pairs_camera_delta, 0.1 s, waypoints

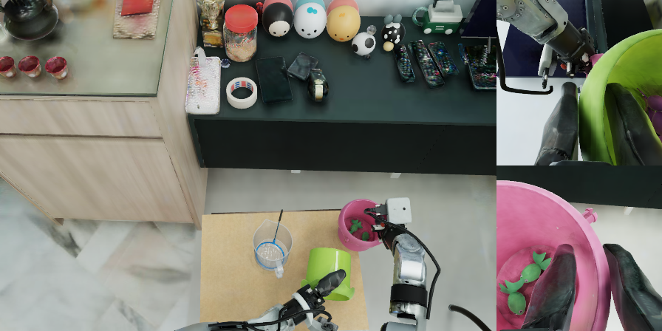R 321 123 1067, -4 -37 93, 100 -5 2, 19. L 194 247 954, 85 -46 28, -5 46 89, 18. Camera 1295, -2 -46 -89

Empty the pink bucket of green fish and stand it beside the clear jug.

R: position x=+3 y=+2 z=+1 rotation rx=-0.2 ry=+0.5 rz=-1.0 grip=-19 | L: position x=+10 y=+14 z=+15 rotation rx=+7.6 ry=-0.7 rz=+0.7 grip=-18
